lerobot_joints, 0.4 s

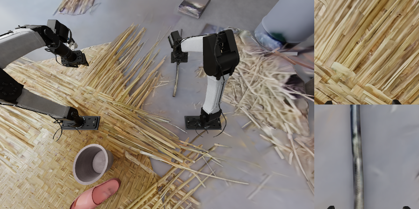R joints 22 118 80 -29 24 22, 451 -255 131, 46 -24 -85, -13 -97 21, 65. L joints -2 90 70 -57 -3 -14, 328 363 222, 24 6 -97, 20 -98 -1, 59. Camera -128 -91 746, 36 0 -93, 0 -100 0
{"right_j1.pos": 22.1, "right_j2.pos": 118.4, "right_j3.pos": 79.8, "right_j4.pos": -29.5, "right_j5.pos": 23.7, "right_j6.pos": 21.8, "right_grip.pos": 68, "left_j1.pos": -1.8, "left_j2.pos": 89.9, "left_j3.pos": 70.0, "left_j4.pos": -56.8, "left_j5.pos": -3.5, "left_j6.pos": -13.6, "left_grip.pos": 63}

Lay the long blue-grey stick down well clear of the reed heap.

{"right_j1.pos": 11.9, "right_j2.pos": 95.8, "right_j3.pos": 71.7, "right_j4.pos": -35.5, "right_j5.pos": 17.1, "right_j6.pos": 20.6, "right_grip.pos": 69, "left_j1.pos": -1.8, "left_j2.pos": 89.9, "left_j3.pos": 70.0, "left_j4.pos": -56.8, "left_j5.pos": -3.5, "left_j6.pos": -13.6, "left_grip.pos": 63}
